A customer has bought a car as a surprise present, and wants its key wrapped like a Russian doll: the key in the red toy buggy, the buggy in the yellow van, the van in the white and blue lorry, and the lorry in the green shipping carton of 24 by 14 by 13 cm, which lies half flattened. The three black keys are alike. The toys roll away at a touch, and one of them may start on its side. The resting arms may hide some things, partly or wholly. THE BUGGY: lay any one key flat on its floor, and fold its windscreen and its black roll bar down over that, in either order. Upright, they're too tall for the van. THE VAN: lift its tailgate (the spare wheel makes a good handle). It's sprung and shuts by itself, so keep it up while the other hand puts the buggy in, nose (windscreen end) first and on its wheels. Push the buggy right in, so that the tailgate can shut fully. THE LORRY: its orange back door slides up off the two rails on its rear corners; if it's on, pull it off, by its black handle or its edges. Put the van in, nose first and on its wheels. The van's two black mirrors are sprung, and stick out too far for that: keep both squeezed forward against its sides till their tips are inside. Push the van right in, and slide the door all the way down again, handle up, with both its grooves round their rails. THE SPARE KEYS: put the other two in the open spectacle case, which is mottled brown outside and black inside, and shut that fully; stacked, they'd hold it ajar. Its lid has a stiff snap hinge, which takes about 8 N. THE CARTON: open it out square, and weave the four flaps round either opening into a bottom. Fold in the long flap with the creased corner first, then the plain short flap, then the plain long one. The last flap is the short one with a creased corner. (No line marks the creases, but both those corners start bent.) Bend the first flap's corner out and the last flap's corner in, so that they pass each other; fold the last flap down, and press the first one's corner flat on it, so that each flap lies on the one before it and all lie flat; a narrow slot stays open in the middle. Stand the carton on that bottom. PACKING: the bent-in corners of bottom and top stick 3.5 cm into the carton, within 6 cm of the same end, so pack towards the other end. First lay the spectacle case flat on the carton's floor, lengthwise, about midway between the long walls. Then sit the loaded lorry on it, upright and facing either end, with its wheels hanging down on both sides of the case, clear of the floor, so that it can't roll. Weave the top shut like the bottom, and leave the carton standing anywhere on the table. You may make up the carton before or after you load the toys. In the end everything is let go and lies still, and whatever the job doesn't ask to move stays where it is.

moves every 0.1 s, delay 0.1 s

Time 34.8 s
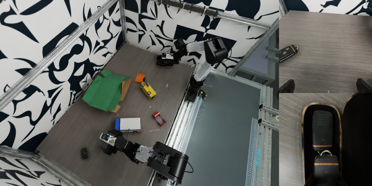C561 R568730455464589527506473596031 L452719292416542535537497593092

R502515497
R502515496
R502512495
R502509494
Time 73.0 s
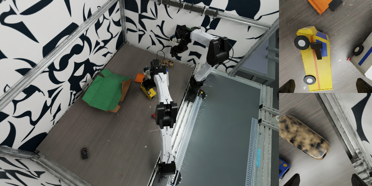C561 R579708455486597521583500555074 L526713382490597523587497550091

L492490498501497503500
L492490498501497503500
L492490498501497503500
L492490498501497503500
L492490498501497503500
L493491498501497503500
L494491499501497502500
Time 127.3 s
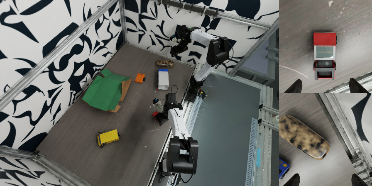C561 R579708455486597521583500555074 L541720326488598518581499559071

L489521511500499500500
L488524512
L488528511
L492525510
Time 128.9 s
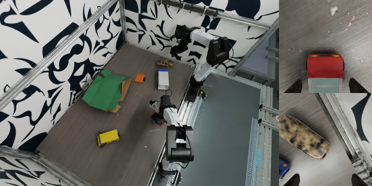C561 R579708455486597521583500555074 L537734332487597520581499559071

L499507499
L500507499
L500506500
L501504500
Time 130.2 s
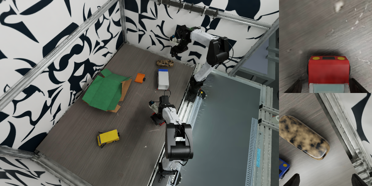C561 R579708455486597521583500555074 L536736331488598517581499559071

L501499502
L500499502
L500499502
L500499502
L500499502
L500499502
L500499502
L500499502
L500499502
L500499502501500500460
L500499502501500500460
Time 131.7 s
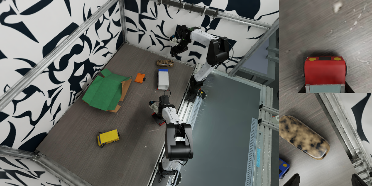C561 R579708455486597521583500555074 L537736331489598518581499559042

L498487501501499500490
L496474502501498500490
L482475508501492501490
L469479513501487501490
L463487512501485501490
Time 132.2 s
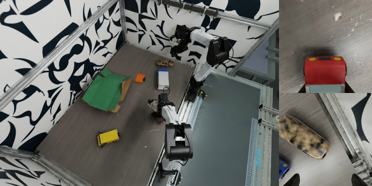C561 R579708455486597521583500555074 L534732334488598518579498562042

L460495510499483500490
L462500509498483500490
L463500510498483500490
L462498513499482501490
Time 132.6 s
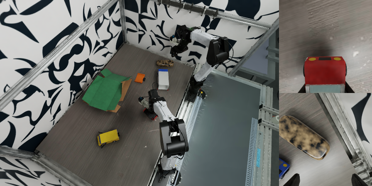C561 R579708455486597521583500555074 L522731338486598516569498573042

L464497512499483501490
L467497510499484501490
L473497505499487501490
L479500502498489501490
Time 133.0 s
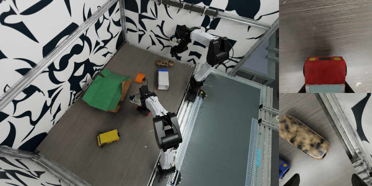C561 R579708455486597521583500555074 L509731344484598514554497584042

L484503501498491501490
L486505501498492501490
L488504500498493502490
L492504499499495502490
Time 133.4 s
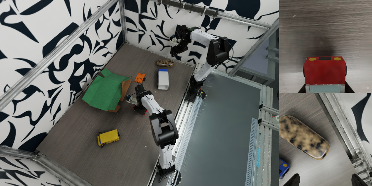C561 R579708455486597521583500555074 L504732345483598512548497588042

L495504499499496502490
L496505499500497502490
L496507499500497502490
L497508498500497502490
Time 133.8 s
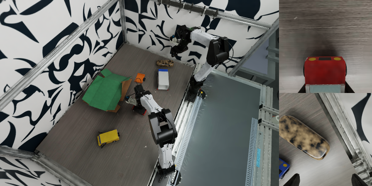C561 R579708455486597521583500555074 L503734346483598511546497589042

L497507497499498502490
L498506495498498502490
L498505494498498502490
L498504494498498502490
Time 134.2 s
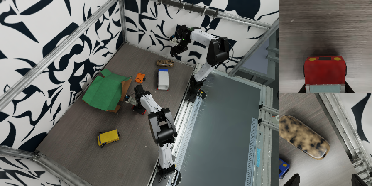C561 R579708455486597521583500555074 L502735347483598512546497589042

L499504494498498502490
L499504494498498501490
L499504494498498501490
L499504494498498501490
L499504494498498501490
L499503494498498501490
L499503494
L499503495
L499502495
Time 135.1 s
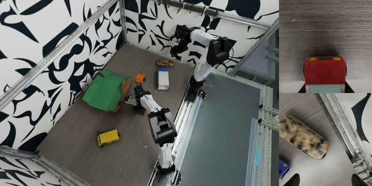C561 R579708455486597521583500555074 L502735346482598512545497589042

L499502495
L499502496
L499502496
L499502496
L499501496
L499501496
L499501497
L499501497
L499501497
L499501497
L499501497
L499501497
L500502497
L500501497
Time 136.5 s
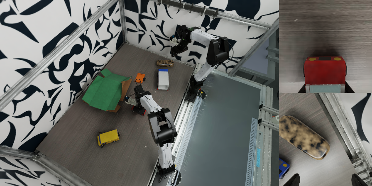C561 R579708455486597521583500555074 L502735346482598511544498590042

hold
hold
hold
L501500500500500500522
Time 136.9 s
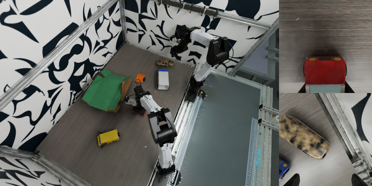C561 R579708455486597521583500555074 L502736345482598510544499590042

L500500500500500500522
L500500500500500500516
hold
hold
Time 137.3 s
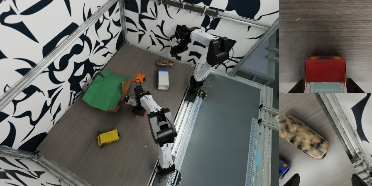C561 R579708455486597521583500555074 L502736345481598510544499590063

hold
R494499487502498502500 L503489500
R487499473504496504500 L504478499
R483498462506495506500 L506467499
R484495471505497506500 L505466502
R484496474506498507500 L504459503504501502500
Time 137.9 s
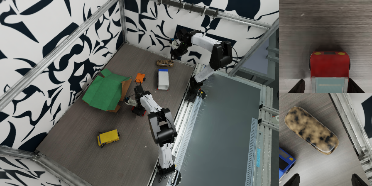C561 R577709448483596522581500559074 L502735344483598507543501590063

R482499472505498507500 L504457501504500502500
R480502462505497508500 L505455500503500502500
R485498474505499507500 L505463502504500501500
R484498478505500507500 L502472497506497503500
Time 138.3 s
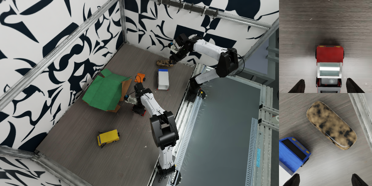C561 R572708437476594526577502564074 L502726343481598508542500591063

R479500477506500507500 L500480491507494505500
R474502469506498508500 L497483487509492506500
R474500468507499509500 L494485488511490507500
R474498472507502509500 L491486491513489509500
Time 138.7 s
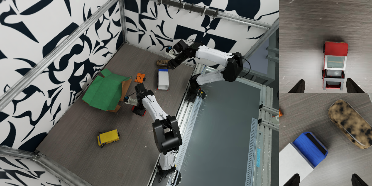C561 R564708425467590528572505570074 L502722339477597511537498593063

R474499473507503509500 L490487492514488509500
R476500472507504509500 L488488492515488510500
R479500471508504510500 L487488493515487510500
R480499471508505511500 L486487493516487510500
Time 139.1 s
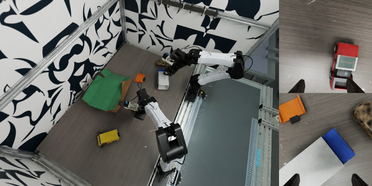C561 R556709412459586530566505575074 L501721333469594516527493596063

R487497486506507509500 L488487499513490508500
R489497486506508509500 L488487498513490508500
R489498482507507509500 L488487497513490509500
R487501468508503510500 L488489491514488510500
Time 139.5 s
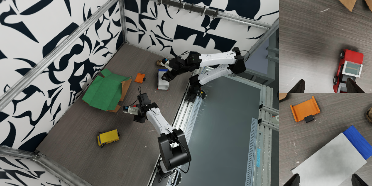C561 R552710402453582533564506576074 L499721330461590520518486597063

R491500481506504508500 L489488495512491508500
R492499484506507509500 L488486497512491508500
R492498481506507511500 L487487497513490509500
R490500468508503511500 L488488491514488510500
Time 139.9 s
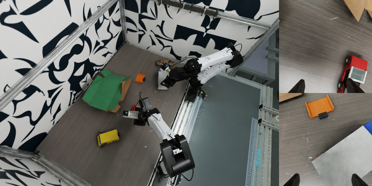C561 R550711393449579535561505579074 L497721326454586523511480597063

R492499480506504510500 L490488495511491508500
R489498484506506511500 L489487496512490508494
R485496481506505513500 L487487496513490509494
R482498469507502513500 L487489489514488510500
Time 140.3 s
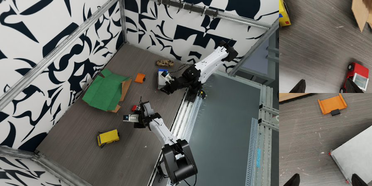C561 R548713381444574537558503581074 L495721322446580525502472596059

R484493477505502512500 L489488493512491508500
R480489477504503515500 L489486496513491508494
R477489474504502516500 L488486496513490509494
R475493464506500515500 L488488491514488510500
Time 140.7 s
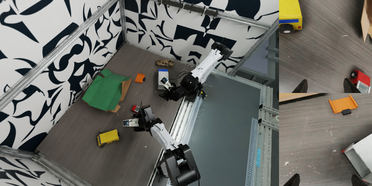C561 R545716374440570539556501583074 L493721318440576525496466594055

R481492475504501512500 L490488494511491508500
R480491475504501513495 L489487494512490509494
R479491473504500514495 L488486493513490509494
R477495463507498514500 L487488488514488510500
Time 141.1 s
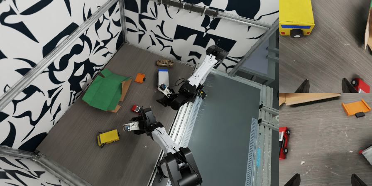C561 R539717362434563540553502585071 L491721314432569525489457590048

R482495473505499512500 L489488492511491508500
R482493474505500512500 L489487494512490509500
R481493472505500513500 L489486493513490509500
R480496466507499513500 L489488490513489510500
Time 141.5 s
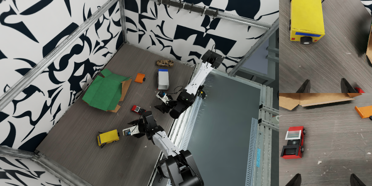C561 R534719352428557540550501587070 L488721310426563523483450585047

R485497474506499511500 L490487492512491508500
R486495480505499510500 L491487495511492508500
R487493483504500510500 L491487496511493507500
R488494482505499509500 L492488496510493507500
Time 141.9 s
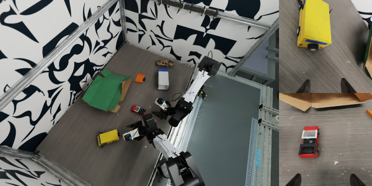C561 R530721343424551540547501588070 L486721306420557520479443579047

R490495483506499508500 L493489497509494506500
R492495487506499507500 L494488498508495506500
R493495490506500507500 L495489498507496505500
R494495491505500507500 L495490498506496505500
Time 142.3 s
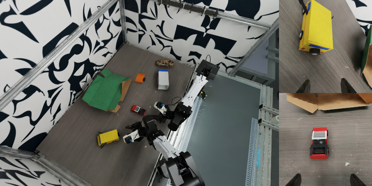C561 R528722338421547539546502589070 L485720304417553519477438575047

R494495492505499506500 L495490498506496505500
R494495492505499506500 L496491498505497504500
R494495492505499506500 L496492498505497504500
R495495493505500505500 L497492499504498503500
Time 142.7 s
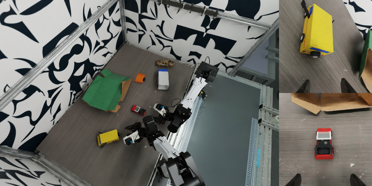C561 R526722335420545539545502590070 L484720303416551517476436573047

R497495496505500505500 L497492500504498503500
R498494498505500504500 L498492501504499503500
R499494500505501504500 L498492502504499503500
R499495500504501504500 L498493501503499502500
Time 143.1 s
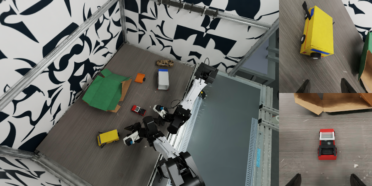C561 R526722334419544539544502590070 L484720303415550517476435572047

R499495500504501504500 L498493502503500502500
R499495500504500504500 L498493502503500502500
R500495500504500503500 L498493502502500502500
R500496501505501503500 L499493502502500502500
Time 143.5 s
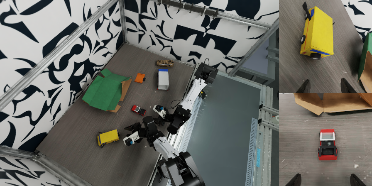C561 R525722334419544539544502590070 L484719303415549517476434571047

R500496501505501503500 L499493502502500502500
R500496501504501503500 L499494502502500502500
R500496501504501503500 L499494502
R500496501504501503500 L499494502
R500496501504501503500 L499494502502500502500
R500495501504501504500 L499494502502500502500
R500496500504501504500 L499494502
R500496501503501503500 L499495502
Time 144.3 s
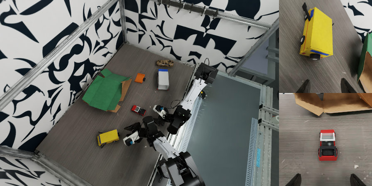C561 R525722334419543539544502590070 L484719303414549517476434571047

R499497501503501503500 L500496501
R499497501503501503500 L500497501
R499497501502501503500 L500498501
R499497501502500502500
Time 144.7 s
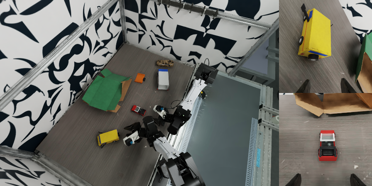C561 R525722334418542540544501590070 L483718303414548517476432570047

R499497500502500502500
R500497501502501502500
R500497501502501502500
R500497501502500502500
R499497500502500502500
R490504507502501502500 L492507498
R482512514503501502500 L483515496
R483512514503501502500 L484516497
R482518516503501501500 L485518501500503499500
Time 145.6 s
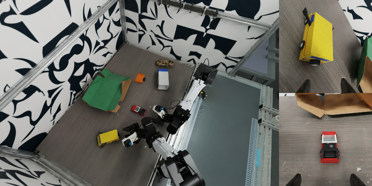C561 R523723335418541540544502590070 L480720300413547514475433570047

R483517511 L486514507503505500500
R485515508 L487513506503504500500
R487516507 L489513507502505500500
R489514506 L491510510503505500500
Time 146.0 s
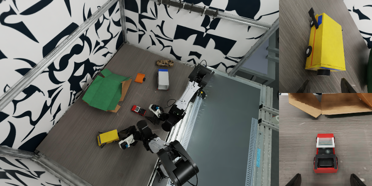C561 R518727338418540541545500589070 L476726299413548514475434571047

R491514505 L491510509503504500500
R493513505 L494509507503503499500
R494512505 L496507507502503499500
R495512505 L496507506502503499500
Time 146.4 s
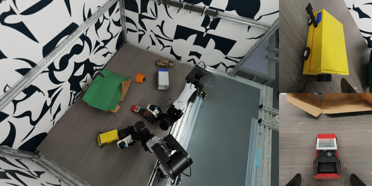C561 R515730339418540541545501590070 L473728300413547516477433571047

R496512505 L496510505501502499500
R496513505 L496511505
R496513506 L496510505
R498511506 L496506506502502499500
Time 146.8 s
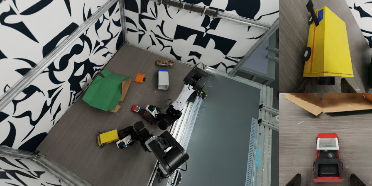C561 R514732339417539540544501590070 L472731300413547516477434571047

R499508505 L497503505502502499500
R500506504 L498502506502502499500
R500506504 L499502505502502499500
R501506504 L499503505
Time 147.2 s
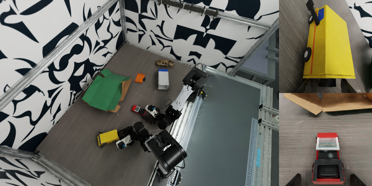C561 R513733340417539540544501590070 L472731301413547516477433571047

R501506504 L499503504
R501506505 L499504504
R501506505 L500504504
R501506505 L500504504
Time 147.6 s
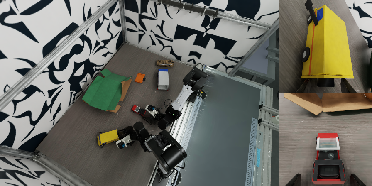C561 R513733340417539540544501590070 L472731301413546517477432570047

R501506505 L500504503
R501506505 L500504503
R501506504 L500504503
R500504502 L500504503
L500504503
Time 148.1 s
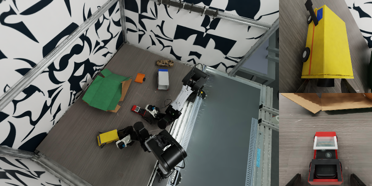C561 R514734341418540541544500590070 L472731301413546517478432570047

L500504503
L499503503
L499501502
L499500502
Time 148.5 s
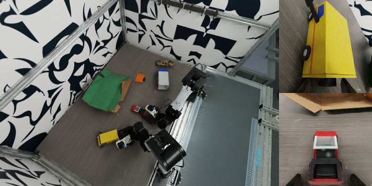C561 R513734341418540540544500590070 L472732301414547518477432570047

L499500502
hold
hold
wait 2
R500500500500500500460 L499500501500501500463
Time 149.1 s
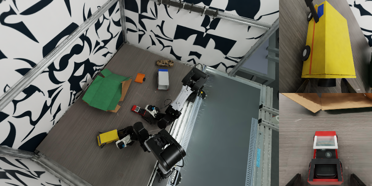C561 R513734341418540540544500590070 L472732301414547518478432570047

R500500500500500500460 L500500501500501500463
R500500500500500500477 L500499501500500500480
R500500500500500500487 L500499500500500500487
R500500500500500500487 L500500500499500500487
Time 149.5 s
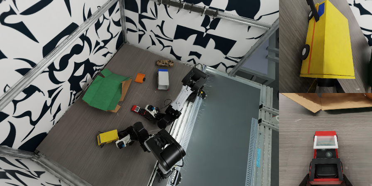C561 R513734341418540540544500590042 L472732302414547519478432570023

R500500500500500500487 L500500500499500500487
L502499500502500493490
L504498501504500485490
L506498501506500478490
L509499502507501475490
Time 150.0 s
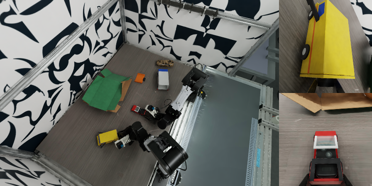C561 R513734341418540540544500590042 L471731302417552519473432568023

L513504502507501472490
L516507501507502470490
L517505501507502470490
L517502501508502470490
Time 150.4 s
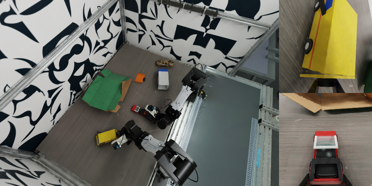C561 R513734341418540540544500590042 L471729302431568524458435563023

L517500501508501470490
L517499501508501470490
L517497502509501471490
L518498502509501471490
